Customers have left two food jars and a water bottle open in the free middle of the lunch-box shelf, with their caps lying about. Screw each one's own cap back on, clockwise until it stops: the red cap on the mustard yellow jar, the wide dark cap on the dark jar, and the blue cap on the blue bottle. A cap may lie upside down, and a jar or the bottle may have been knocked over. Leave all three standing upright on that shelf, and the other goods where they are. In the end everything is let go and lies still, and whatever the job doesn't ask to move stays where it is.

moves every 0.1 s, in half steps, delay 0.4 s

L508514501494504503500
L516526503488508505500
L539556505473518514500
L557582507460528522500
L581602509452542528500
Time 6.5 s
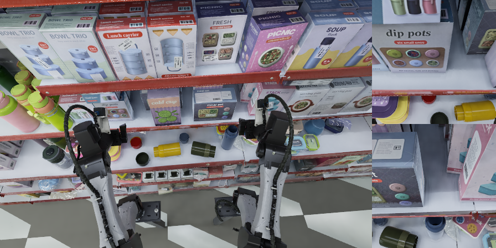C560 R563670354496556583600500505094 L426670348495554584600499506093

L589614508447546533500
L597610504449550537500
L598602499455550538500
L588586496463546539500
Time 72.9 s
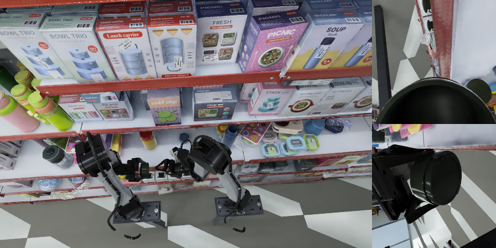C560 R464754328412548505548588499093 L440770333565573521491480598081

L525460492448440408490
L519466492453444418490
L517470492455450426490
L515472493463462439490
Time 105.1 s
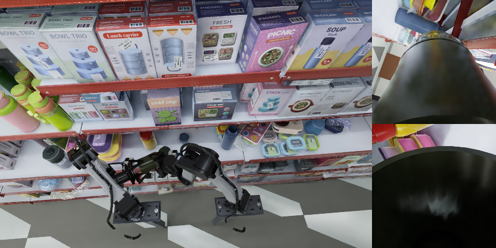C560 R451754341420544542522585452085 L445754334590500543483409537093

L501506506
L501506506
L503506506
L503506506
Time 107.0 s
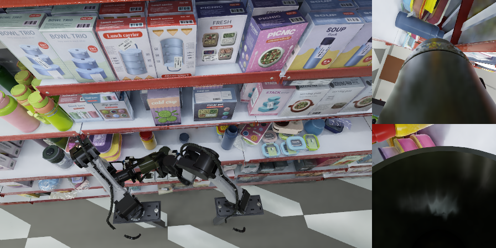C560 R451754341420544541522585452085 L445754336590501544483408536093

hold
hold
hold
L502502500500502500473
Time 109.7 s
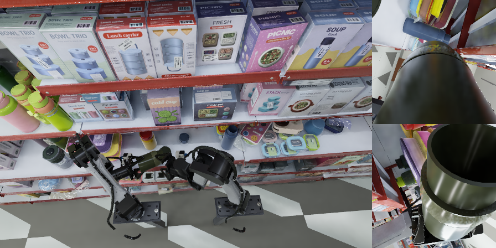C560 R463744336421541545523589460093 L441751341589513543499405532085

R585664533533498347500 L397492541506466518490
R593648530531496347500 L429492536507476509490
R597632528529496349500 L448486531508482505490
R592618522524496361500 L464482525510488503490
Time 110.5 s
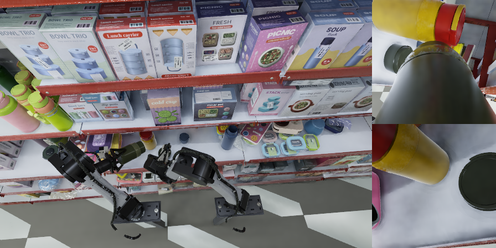C560 R454766350474568568590544491093 L416748348570537561518408535085

R574556494499502446500 L479476516514492499490
R577550489498502452500 L479476516514492499490
R573548490496504456500 L479478516514492501490
R571550490496502458500 L479476516514492499490
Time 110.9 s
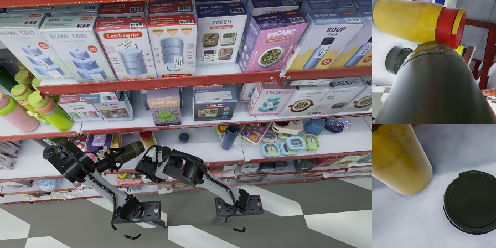C560 R453772353490567574598521495093 L416748349570538561518408535085

R569550490496502460500 L481476516514492499490
R569550488495502462500 L481476516514492499490
R569550488495504462500 L481476516514492499490
R569550488495504462500 L481476516514492499490
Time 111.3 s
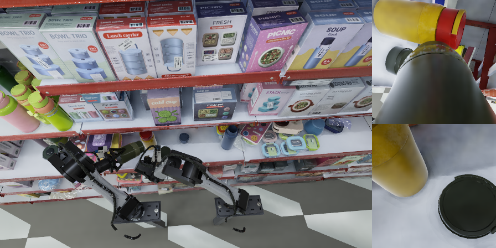C560 R454772354493566575599515495093 L416748349569538561519408535085

R569550488495504462500 L481476516514492499490
R567550488495504462500 L481476516514492499490
R567550488495504462500 L481478516512494499490
R563546488495502466500 L485478517512494499490
R555536491495502470500 L491480513510496499490
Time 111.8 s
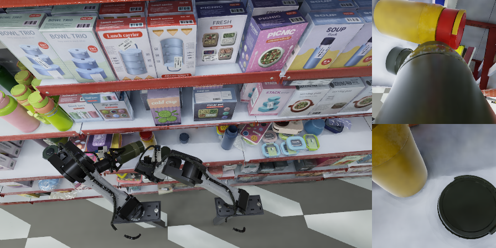C560 R454772354493566575599515496093 L416748349569538561519408535085

R551530491496502472500 L499484508508496497490
R551532491496502472500 L499486508508496497490
R551532491496502472500 L499486508508496495490
R551532491496502472500 L501486506506498495490
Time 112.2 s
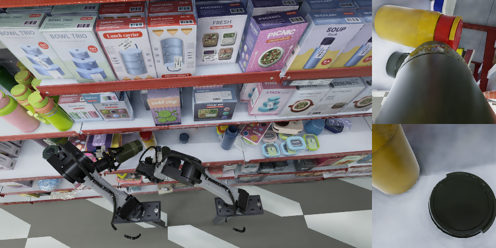C560 R456775354496567574599511495093 L414747350568537563519408534085

R551532491496502472500 L501486506506498495490
R551532491496502472500 L501488506506498495490
R549530492496502474500 L501488506506498495490
R541522492496502478500 L501488506506498495490
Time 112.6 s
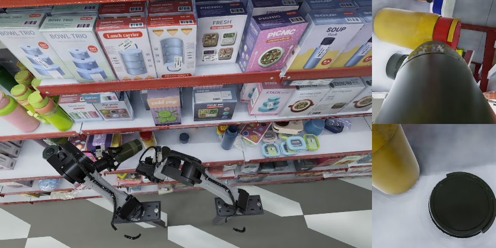C560 R456775354496567574599511495093 L413747350568537564520408533085

R530514493497502484500 L501488506506498495490
R522508496497500488500 L501488506506498495490
R520508496497500490500 L500488504506498495490
R518508496497500490500 L502492504
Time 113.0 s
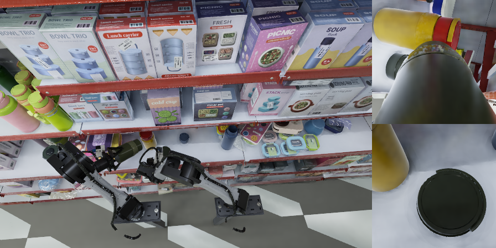C560 R459777353501567574600505495093 L413747350568537564520408533085

R518506496497502492500 L502494502
R518506496497502492500
R518508496497502492500
R518506496497502492500
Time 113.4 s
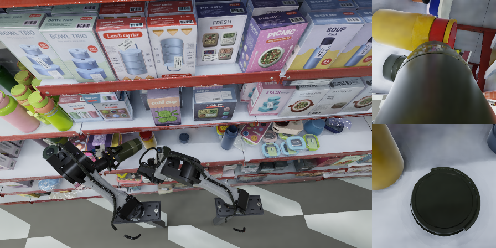C560 R460778353502567574600502495093 L413746351568535565518407532085

R515512509497500492500
R512518523497500492500
R507528536499498494500
R502532548
R502536550
R500536548
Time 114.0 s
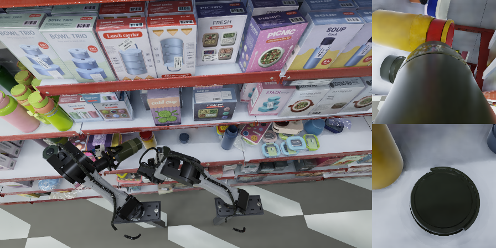C560 R461778353503567574600501496093 L413745351567534565517406531085

R500538542
R502540540
R501536532494498501500
R502530524494500501500
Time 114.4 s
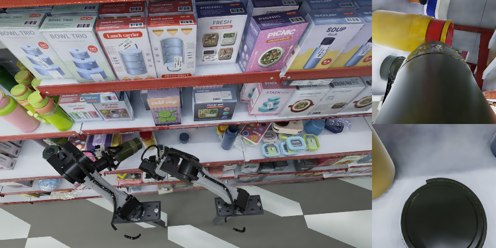C560 R462784361505566575600499495093 L413745351568534566517406530085

R497520512494498501500
R496512504494498501500
R496508500494498501500
R498508498494498501500
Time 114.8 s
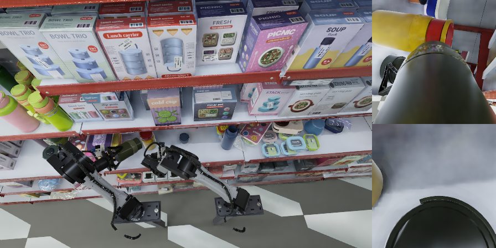C560 R463789367506566575600498494093 L413745351568534566517406530085

R500510498494498501500
R502510498494498501500
R502510498494498501500
R502510498492498501500
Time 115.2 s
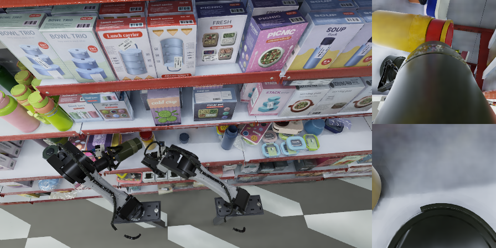C560 R462789368506566575600498494093 L413745351567534566518406530085

R502512496492498501500
R502512498492498501500
R504510498494498501500
R504510498494500501500
R504510498494500501500
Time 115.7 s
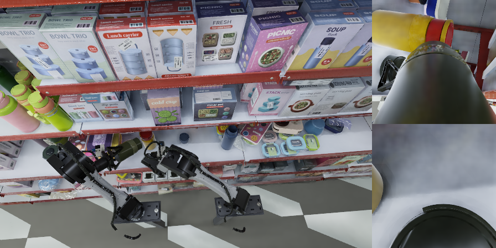C560 R462789368505566575600499494093 L413745351568534566517406530085

R506510497494500499500
R506510497494500499500
R504510498494500499500
R504510498494500499500
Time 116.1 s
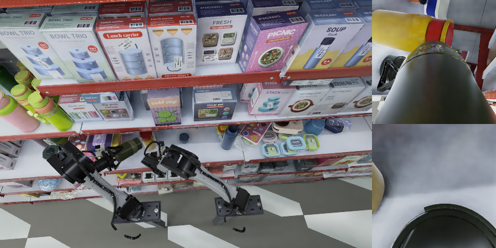C560 R462789368505566575600499495093 L413745351568534566517406530085

R506510497494500499500
R506512497494500499500
R506512497494500499500
R506512497494500499500
R506512497494500499500
R506510497494500499500
R506510495494500499500
R504508498
R504506498
R504506498
R504504498496500500468
R504504498496500500468
R504504498496500500481
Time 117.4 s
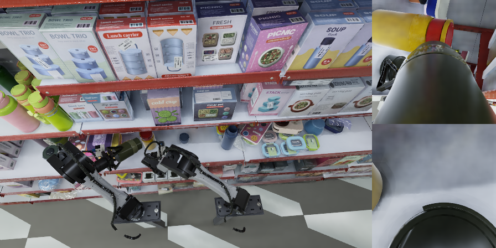C560 R462790368505567574600499495093 L413745351568534566517406530085

R504504498496500500481
R504504498496500500481
R505486493
R507468489496500498490
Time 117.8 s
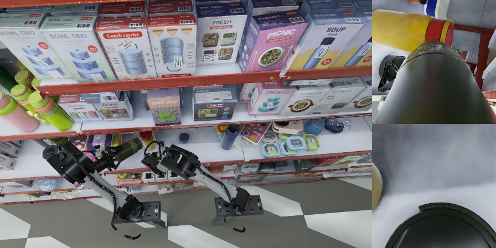C560 R462790368505567574600499495081 L413745351568534566517406530085

R504450478488498501490 L512492495494496497490
R497434468483498508490 L525484490485494493490
R517426442463500517490 L553466487475490484490
R535424423448504527490 L572456492464486479490
R574422403435510532490 L598452493462490477490
R594422401429516534490 L610454498464494477490
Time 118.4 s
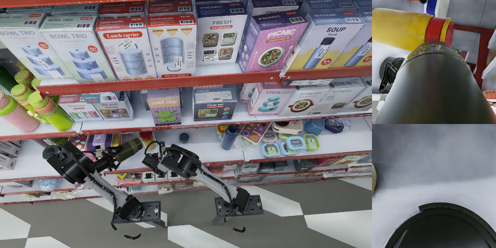C560 R465788365506571570600496496081 L415744349567534566515407533085

R608418400425520537490 L605462503468498479490
R604412401425522539490 L599466505470502479490
R594402405427524543490 L585468511474502480490
R588396408432526544490 L581466511476502482490
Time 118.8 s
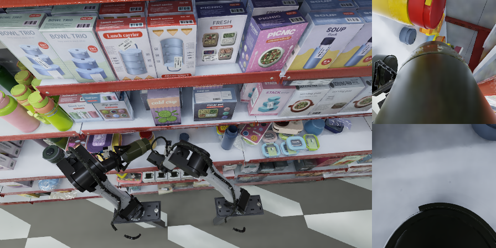C560 R477777352499588547599506491081 L433734346570537561506412546085

R581390415432530550490 L577464511480502482490
R579384415430532554490 L575458511480502482490
R574372431432540566490 L581452509482504479490
R571360444432546574490 L589442506482506477490
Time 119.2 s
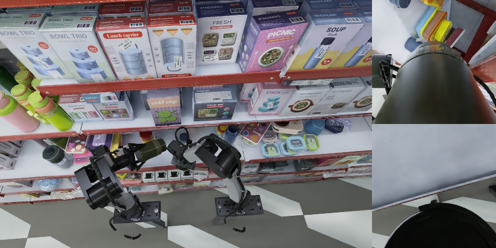C560 R494764342488597519595517474081 L449728344577537553500418557085

R565356468441550582490 L594434500484506477490
R557352485449552585490 L594424498486506477490
R547362506465548577490 L588420494492504479490
R538368523478544570490 L582420497496502478490
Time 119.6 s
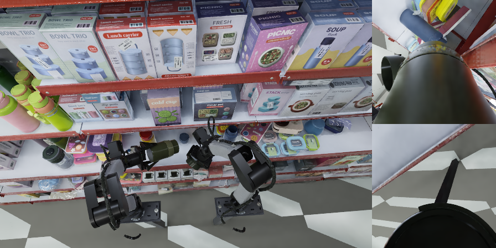C560 R509746338461592498577531444081 L465722341584534542497425566085

R528394524491532555490 L569436508503498486490
R524418520496524543490 L558448519509494489490
R507446507498512528490 L541466533512490495490
R494464499500504518490 L529480536512488497490
